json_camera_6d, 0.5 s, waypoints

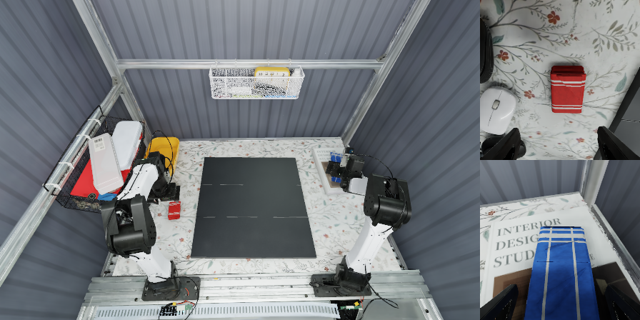R 495 28 1038, 19 -32 93, 98 18 -14, 87. L -309 174 877, -5 63 78, 99 -7 12, 78. Camera 887, 1 -63 -78
{"right": {"position": [0.495, 0.028, 1.038], "rotation": [0.121, -0.933, -0.340, 0.975, 0.176, -0.136], "gripper": 0.087}, "left": {"position": [-0.309, 0.174, 0.877], "rotation": [-0.136, -0.775, 0.617, 0.990, -0.075, 0.124], "gripper": 0.078}}

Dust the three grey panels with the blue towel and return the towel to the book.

{"right": {"position": [0.496, 0.026, 1.038], "rotation": [0.120, -0.929, -0.351, 0.975, 0.177, -0.135], "gripper": 0.061}, "left": {"position": [-0.308, 0.173, 0.877], "rotation": [-0.137, -0.776, 0.615, 0.989, -0.078, 0.122], "gripper": 0.078}}
